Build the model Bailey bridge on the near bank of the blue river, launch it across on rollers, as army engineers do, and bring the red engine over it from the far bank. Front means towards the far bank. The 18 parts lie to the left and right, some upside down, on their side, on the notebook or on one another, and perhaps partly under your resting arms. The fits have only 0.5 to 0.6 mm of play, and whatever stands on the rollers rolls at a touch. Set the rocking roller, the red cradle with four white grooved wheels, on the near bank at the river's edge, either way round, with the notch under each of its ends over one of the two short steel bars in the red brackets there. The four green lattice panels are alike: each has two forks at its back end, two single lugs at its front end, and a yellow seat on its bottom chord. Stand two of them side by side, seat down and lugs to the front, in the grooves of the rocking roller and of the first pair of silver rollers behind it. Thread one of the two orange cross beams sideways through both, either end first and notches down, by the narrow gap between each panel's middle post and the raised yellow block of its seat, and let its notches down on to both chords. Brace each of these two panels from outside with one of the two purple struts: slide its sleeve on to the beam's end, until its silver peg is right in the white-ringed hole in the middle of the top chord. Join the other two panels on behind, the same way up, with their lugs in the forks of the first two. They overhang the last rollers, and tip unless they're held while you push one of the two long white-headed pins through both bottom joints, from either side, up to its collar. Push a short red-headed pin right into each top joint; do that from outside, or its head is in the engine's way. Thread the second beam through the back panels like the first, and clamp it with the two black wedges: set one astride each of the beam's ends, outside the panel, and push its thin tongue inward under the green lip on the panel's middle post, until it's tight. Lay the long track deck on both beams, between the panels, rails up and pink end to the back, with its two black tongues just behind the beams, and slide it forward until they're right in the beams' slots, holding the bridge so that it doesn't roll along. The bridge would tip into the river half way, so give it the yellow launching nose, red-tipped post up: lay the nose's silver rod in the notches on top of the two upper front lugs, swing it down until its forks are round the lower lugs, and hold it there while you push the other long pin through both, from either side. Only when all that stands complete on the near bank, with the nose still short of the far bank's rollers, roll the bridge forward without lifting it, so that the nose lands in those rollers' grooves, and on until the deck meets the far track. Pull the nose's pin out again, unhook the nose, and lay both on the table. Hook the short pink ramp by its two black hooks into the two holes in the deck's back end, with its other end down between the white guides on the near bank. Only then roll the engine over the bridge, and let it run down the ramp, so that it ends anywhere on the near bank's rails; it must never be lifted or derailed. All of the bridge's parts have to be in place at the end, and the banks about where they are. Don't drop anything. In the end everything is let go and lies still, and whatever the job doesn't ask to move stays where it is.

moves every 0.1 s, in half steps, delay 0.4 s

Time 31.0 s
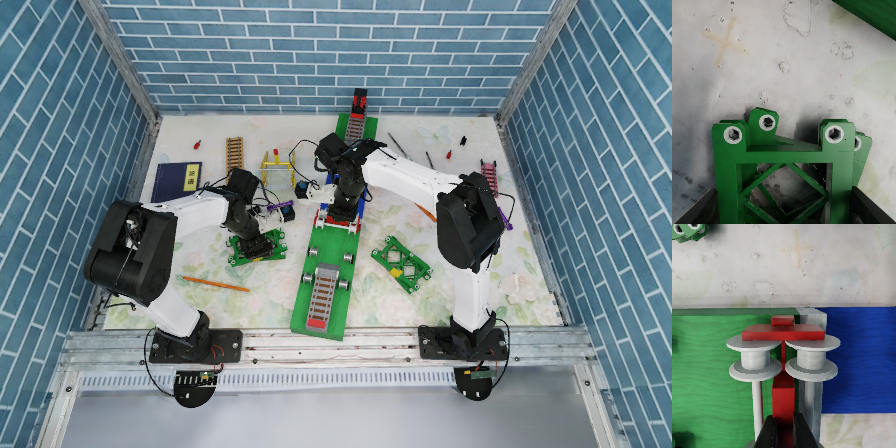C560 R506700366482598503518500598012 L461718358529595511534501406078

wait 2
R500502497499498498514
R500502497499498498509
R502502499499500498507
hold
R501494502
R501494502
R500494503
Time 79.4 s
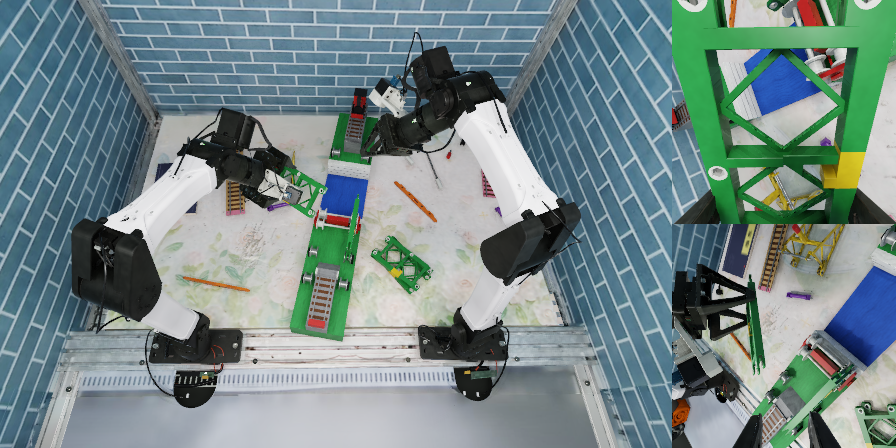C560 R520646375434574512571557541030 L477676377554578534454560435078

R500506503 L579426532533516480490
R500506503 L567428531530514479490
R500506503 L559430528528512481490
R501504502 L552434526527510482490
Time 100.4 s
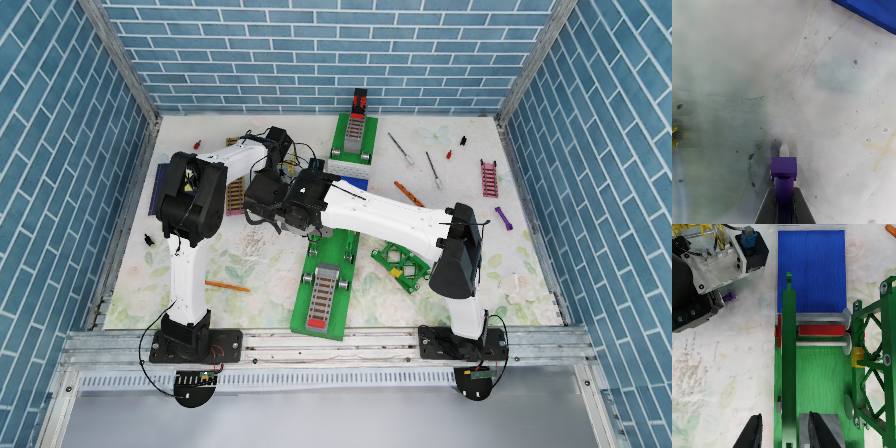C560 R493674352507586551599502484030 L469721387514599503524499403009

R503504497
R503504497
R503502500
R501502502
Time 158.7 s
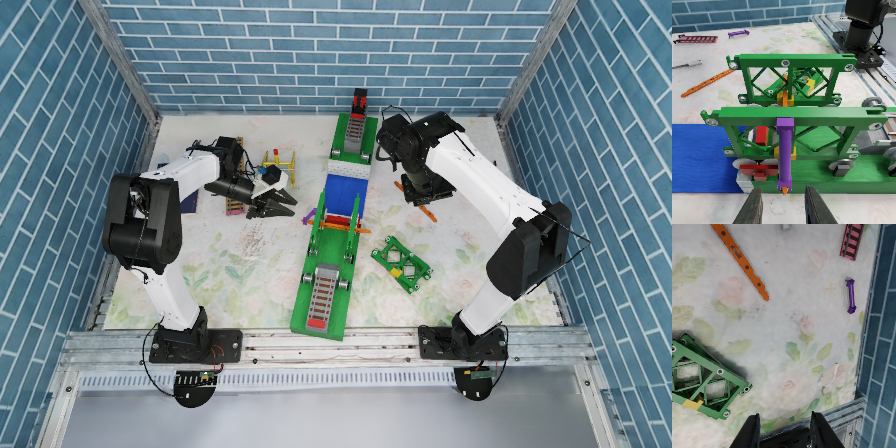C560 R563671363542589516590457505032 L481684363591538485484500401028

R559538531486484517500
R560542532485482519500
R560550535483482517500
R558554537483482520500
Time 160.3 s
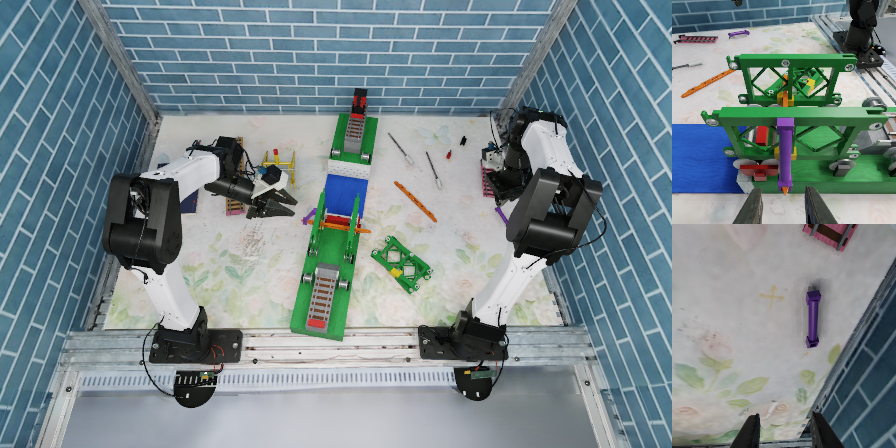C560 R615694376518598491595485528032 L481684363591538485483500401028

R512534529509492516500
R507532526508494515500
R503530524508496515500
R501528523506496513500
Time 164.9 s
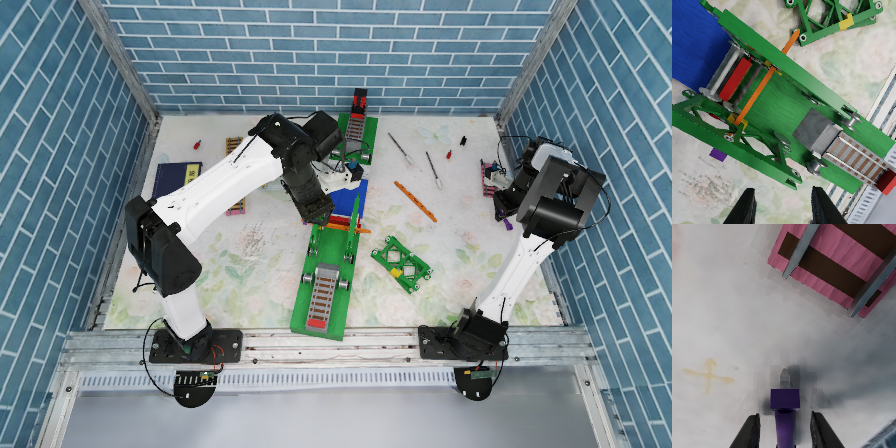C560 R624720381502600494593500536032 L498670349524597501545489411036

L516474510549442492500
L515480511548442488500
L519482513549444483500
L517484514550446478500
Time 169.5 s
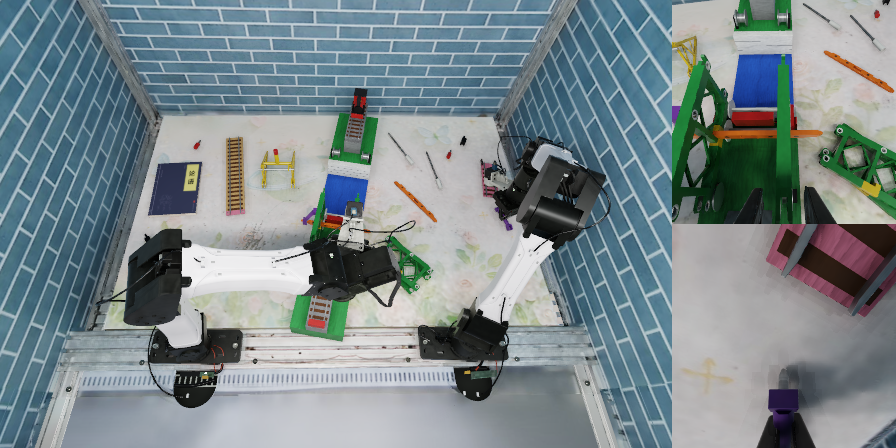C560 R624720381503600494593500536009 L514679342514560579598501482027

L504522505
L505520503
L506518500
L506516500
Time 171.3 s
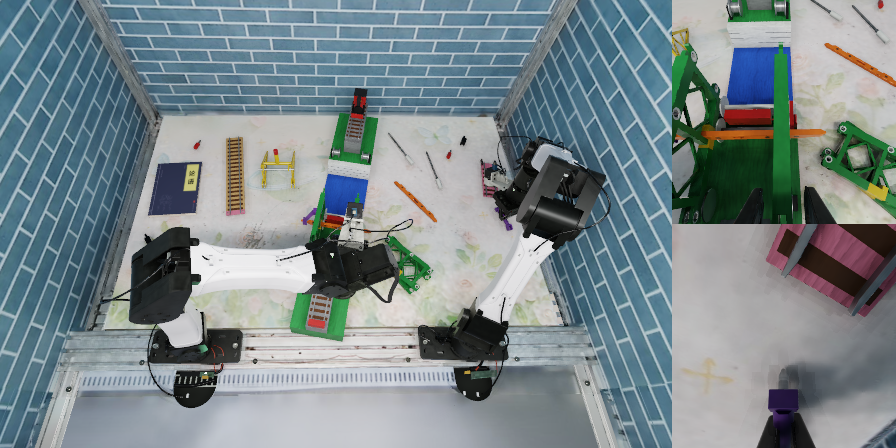C560 R624720381503600494593500536009 L514683343514562577598501481027

R487424506514492507492 L500498500500498500490
R471416507525486510492
R446418499532478515492
R423430488534472521492
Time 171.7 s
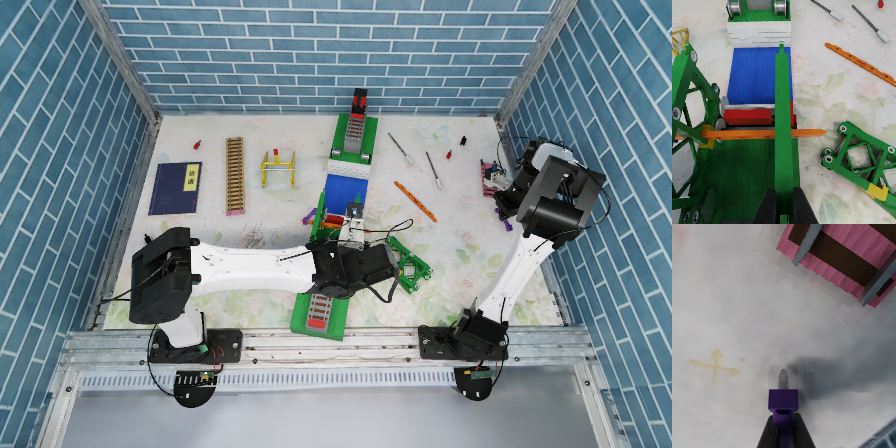C560 R624718380502600492593502536009 L514684344514562577598501481011

R427452489528474520492
R424462492528474520492
R417464496528474520492
R414466493528474520492
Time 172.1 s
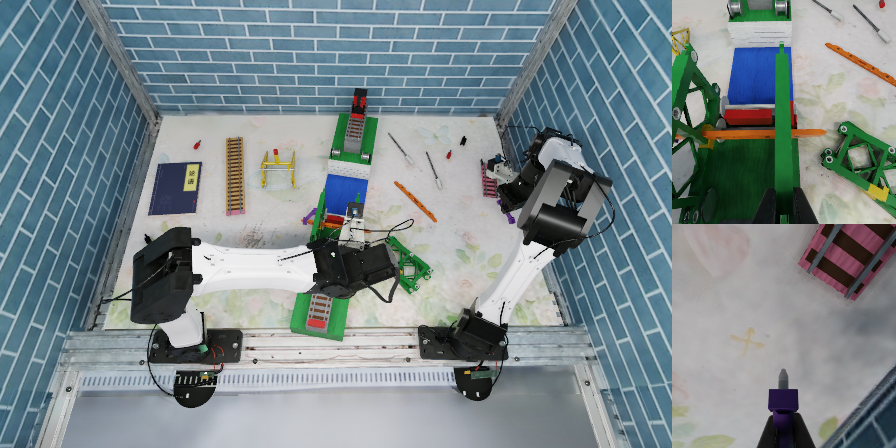C560 R620709380498600500591501541009 L514684344514562577598501482012

R410460494531472521492
R410460494531472521492
R410464491530474522492
R406464492528474523492
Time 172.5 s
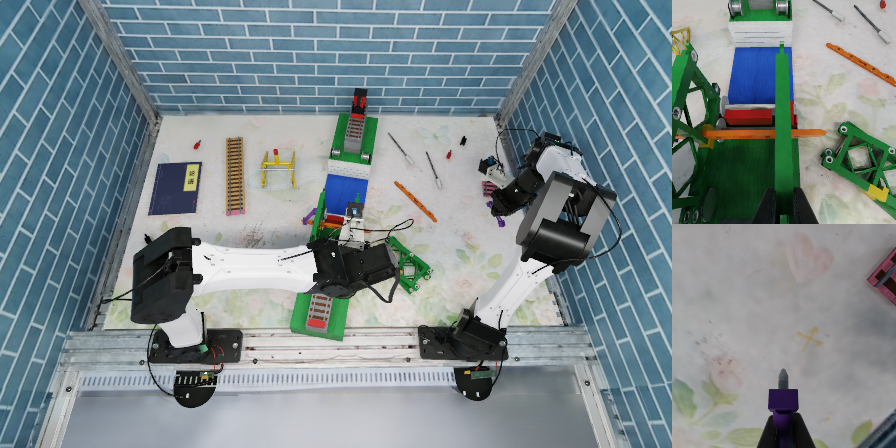C560 R610704375488599509586506550009 L514684344513562577598501482012

R404466491530474525492
R406466489528474523492
R404466488528472523492
R402464488530472525492
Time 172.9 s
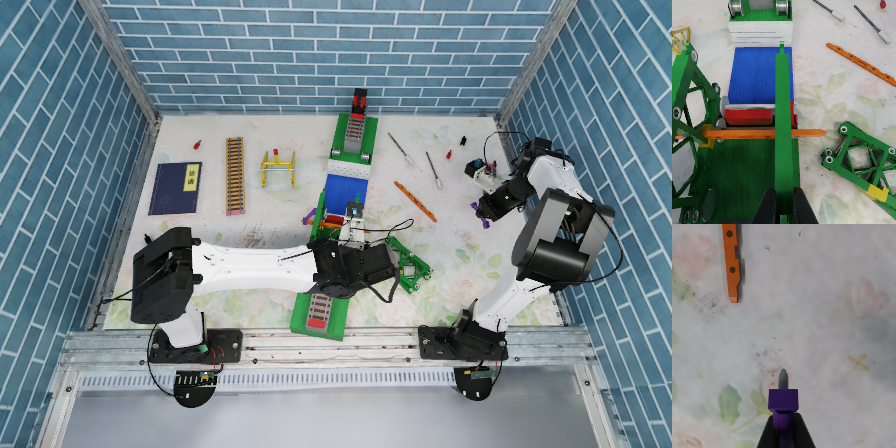C560 R597700371478596517579507561009 L514684344513562577598501482012

R404468488527474524492
R403468486527474527492
R402468488527472527492
R407468488525474526492
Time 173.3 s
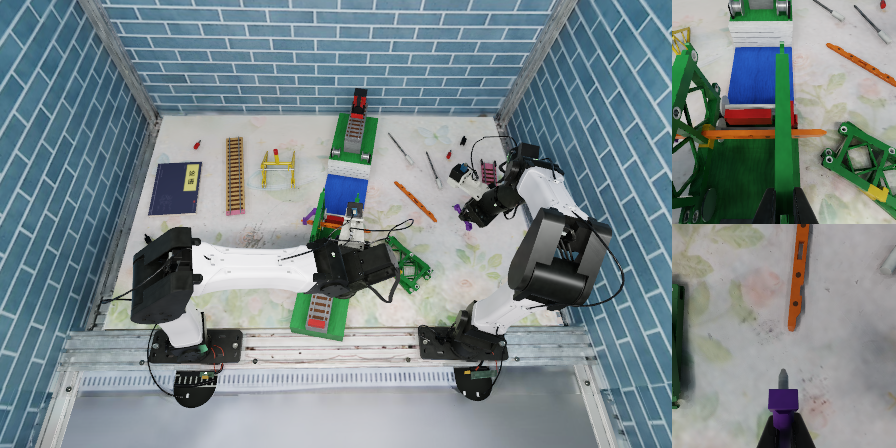C560 R584697368467592522571508570009 L514684344513562577598501482012

R404468488527474527492
R403466486525474529492
R409468487524476527492
R407466488524474530492
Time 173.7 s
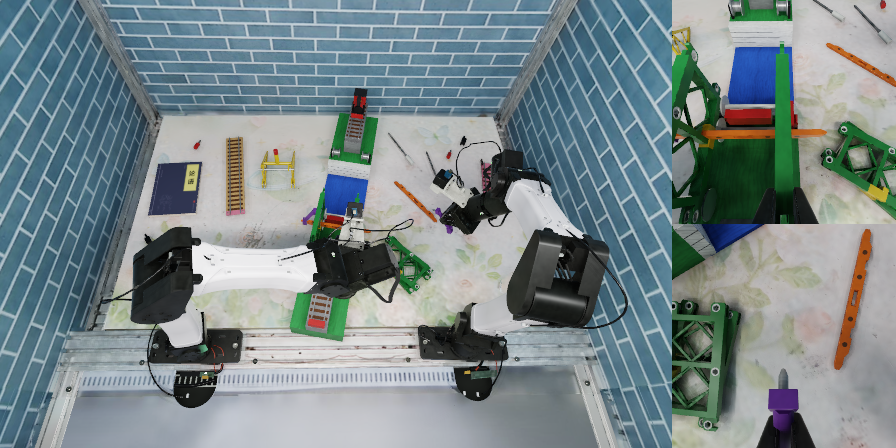C560 R570695364456586525560509579009 L514684344513562577598501482012

R404468488523474533492
R413470488521476530492
R412468487519474531492
R414468490521474530492
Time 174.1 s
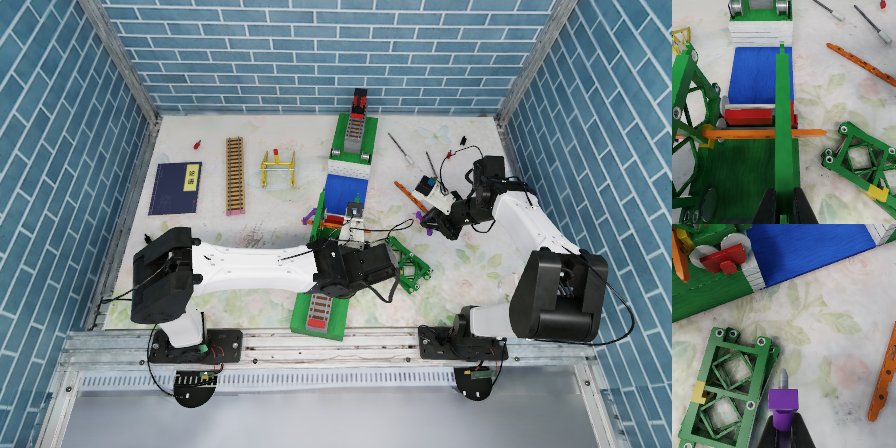C560 R557693360444579525548506588009 L514684344513562577598501482012

R427470492519478528492
R435472493517478528492
R444472496515480527492
R448474495514482525492
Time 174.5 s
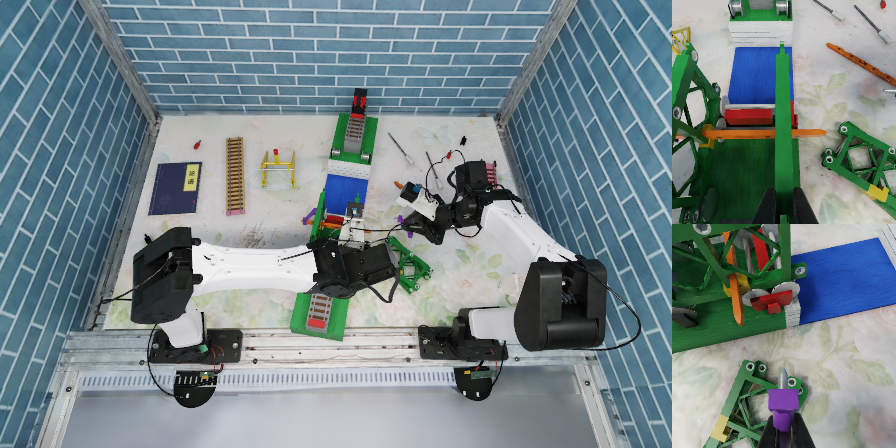C560 R545692357433571522535505593009 L514684344513562577598501482012

R454484495510484521492
R460488497507488518492
R466490501505490514492
R469490501503492513492
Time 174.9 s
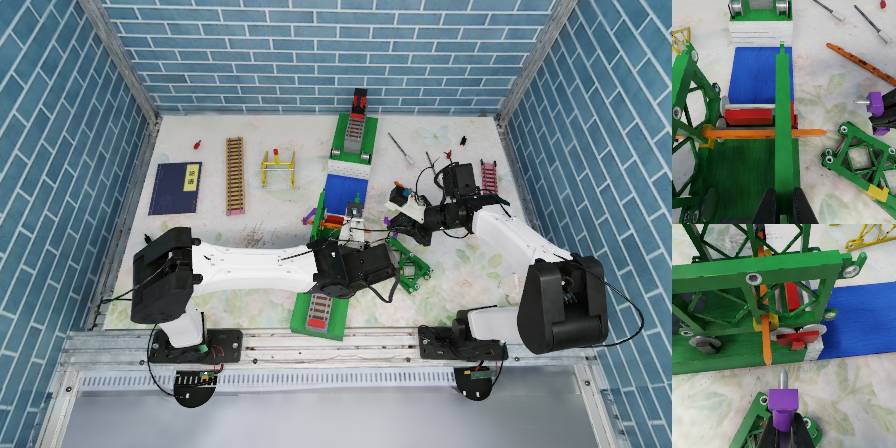C560 R536690356426564518525502597009 L514684344513562577598501482012

R469490501502494511492
R470488499504496510492
R475488498502496509492
R477490498501496507492
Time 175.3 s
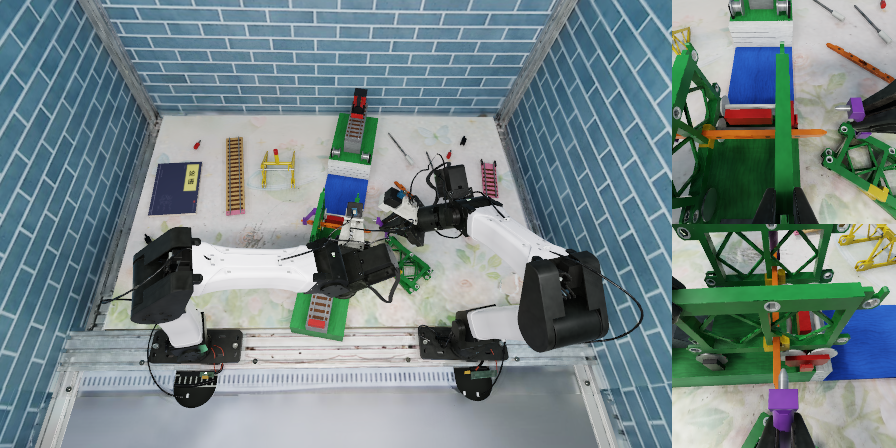C560 R532690355422561516521500598009 L514684344513562577598501482011

R483492499501498507492
R486492499501498507492
R490490501502498506492
R490492501502498506492
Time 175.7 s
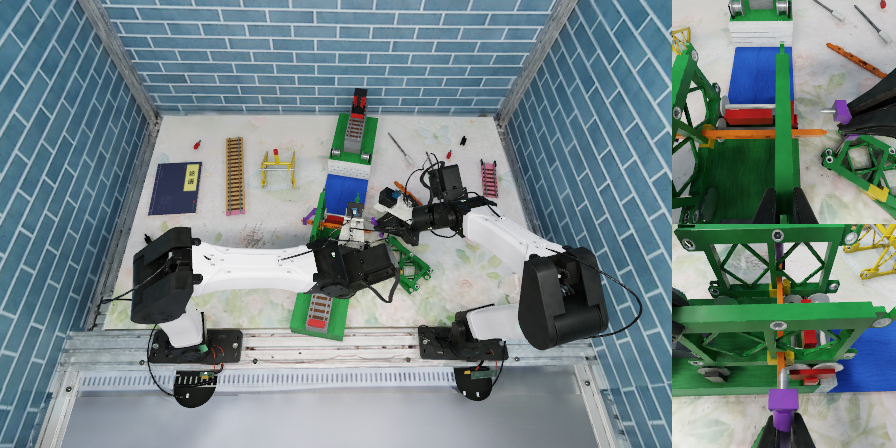C560 R529690355421559515519500598009 L514684344513562577598501482011

R492492499502498506492
R492492499502498506492
R492494499502498506492
R493494498501498504492
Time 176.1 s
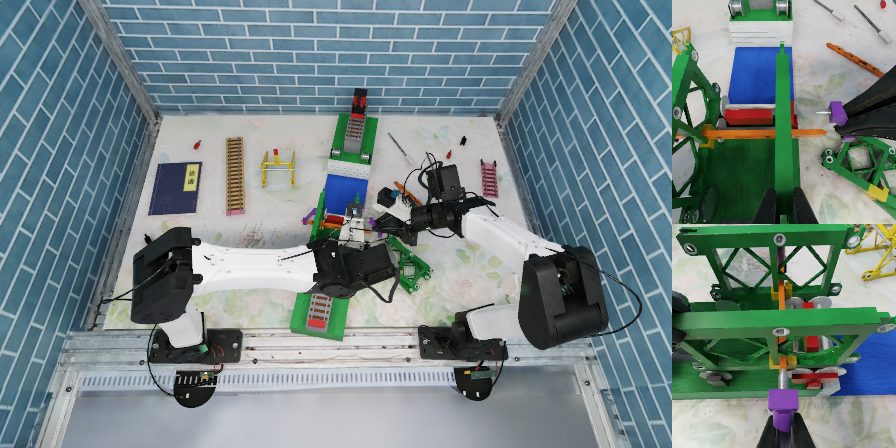C560 R528690355421559514519501598009 L514684344513562577598501482011

R496496498
R499496498
hold
hold
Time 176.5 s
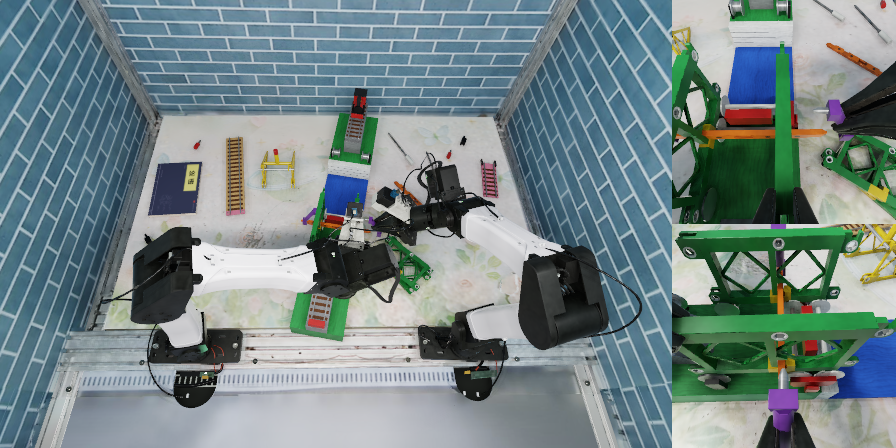C560 R527689355420558515519501598009 L514684344513562577598501482011

hold
hold
R495498504
R490498506501500502492
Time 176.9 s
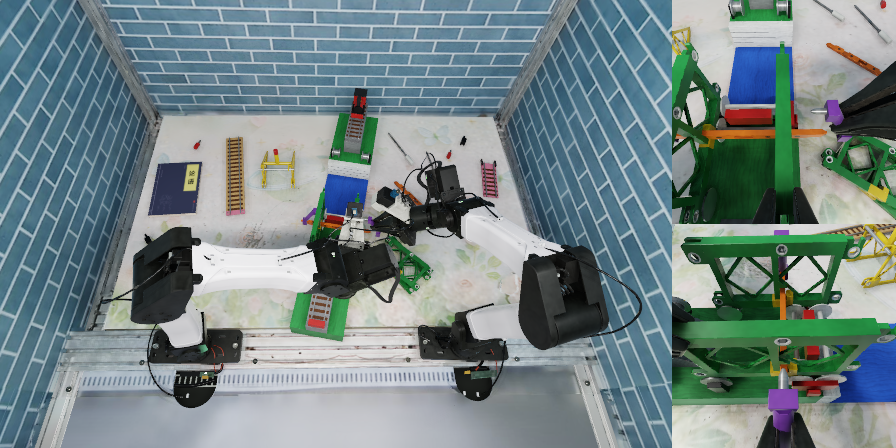C560 R527689355419557514518501598009 L514684344513562577598501482011

R488498508
R485498508
R484500506
R484500506
R488502505
R494504508
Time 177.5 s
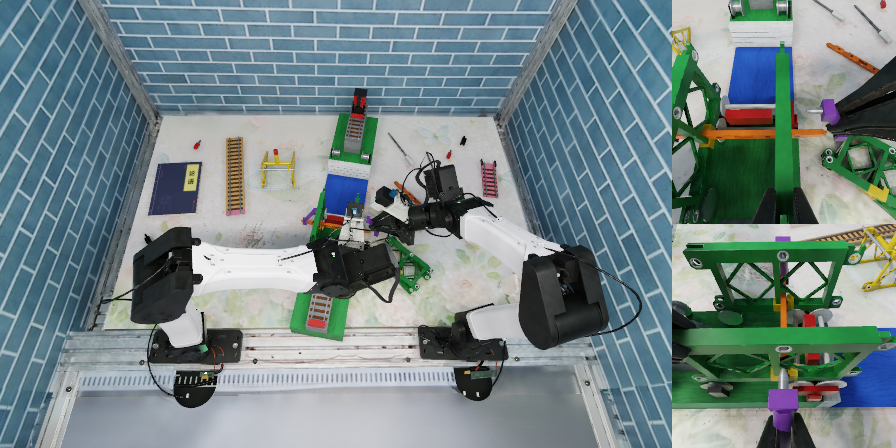C560 R526688355419556514518500598009 L514684344513562577598501482011

R495504507
R495504507
R495504507
R495504507
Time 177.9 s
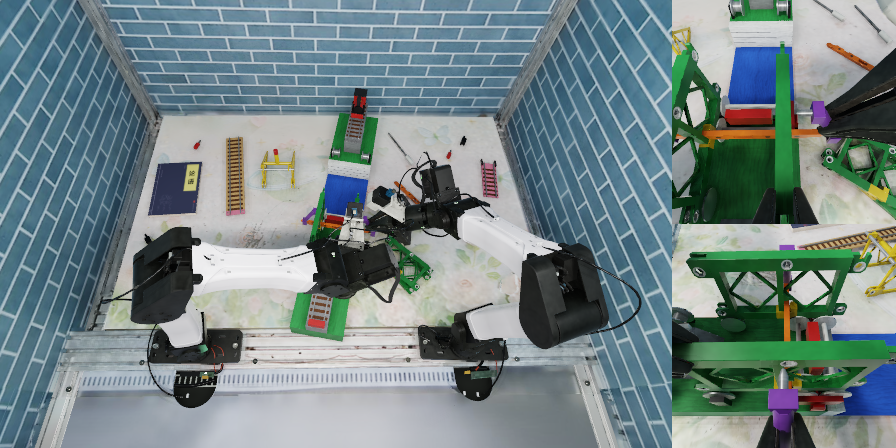C560 R524688355418556514517501599009 L514684344513562577598501482011

R497502505
R498502504
R503502503
R504502502
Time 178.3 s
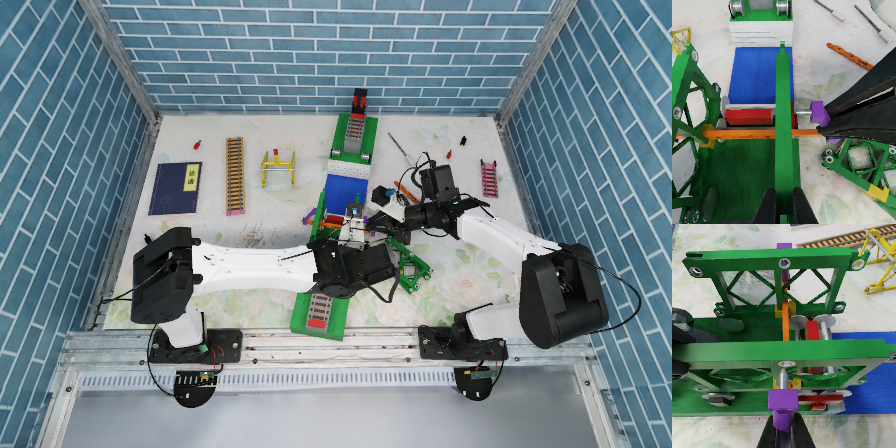C560 R524688355418556514518502598009 L514684344513562577598501482011

R504502502
hold
hold
hold
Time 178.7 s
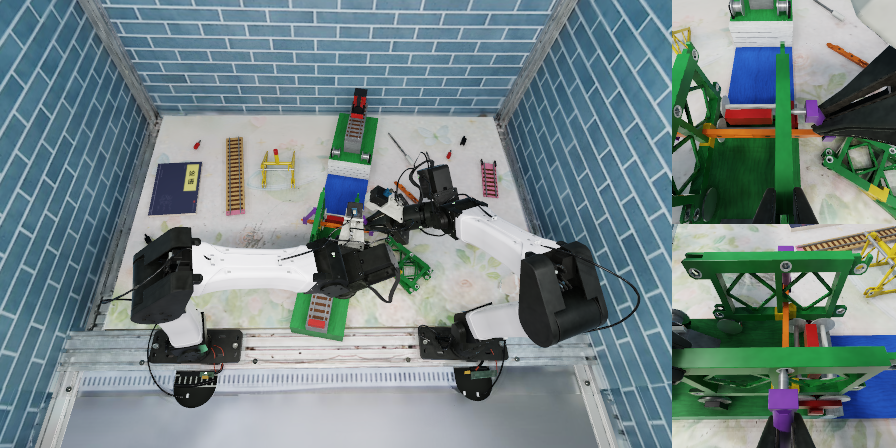C560 R523688356418556514517500598009 L514684344513562577598501482011

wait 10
R498500501
R494500502
R493500504
R492500507
R491498505
R488496505
R490496504
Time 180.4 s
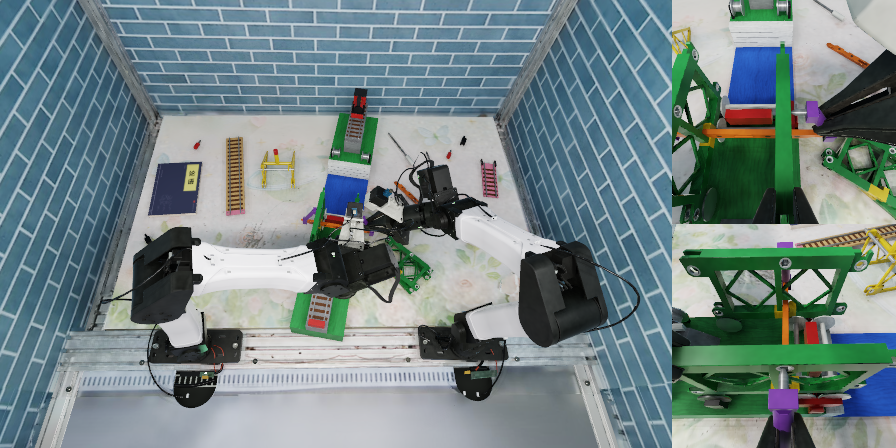C560 R523689356419556514518501598009 L514684344513562577598501482011

R490496504
R490496504
R490496504
R490496504
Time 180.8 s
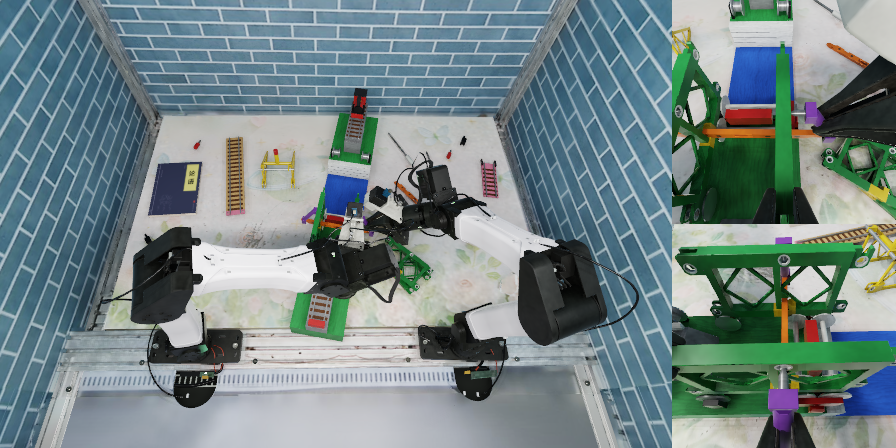C560 R523689356419557514518501598009 L514684344513562577598501482011

R490496504
R490496504
R491496502
hold
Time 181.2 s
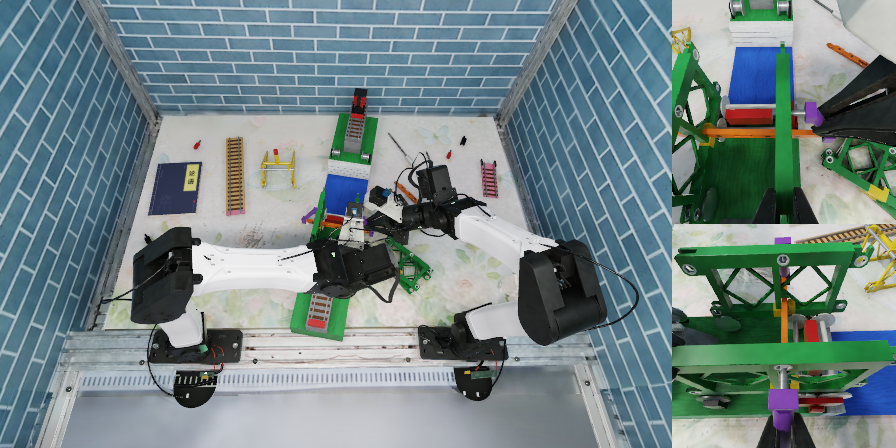C560 R523689356419557514518502598009 L514684344513562577598501482011

hold
hold
hold
R498498501
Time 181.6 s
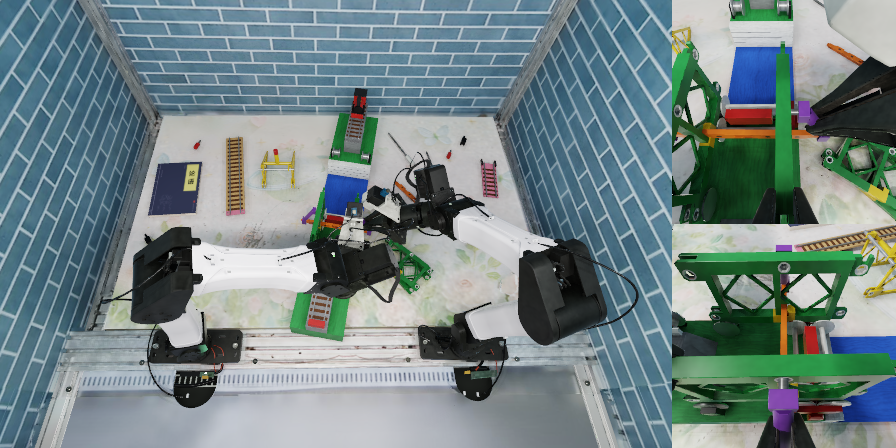C560 R521689356419556515518500598009 L514684344513562577598501483011

R495498504
R493498504
R491498505
R491498502
R491500502500498500492
R494498502
R494500502
R496500501
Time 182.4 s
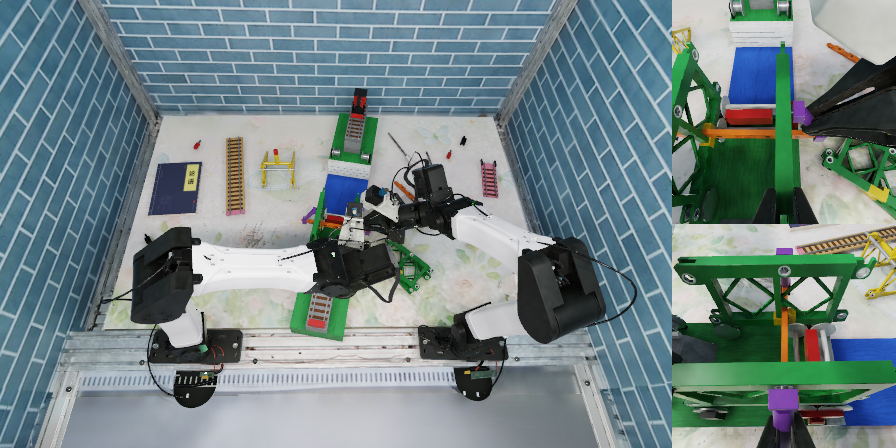C560 R520689356418556514518501598009 L514684344513562577598501482011

R496498501
R496498501
R496498501
R496498501
R496498501
R496498501
R496498501
R496498501
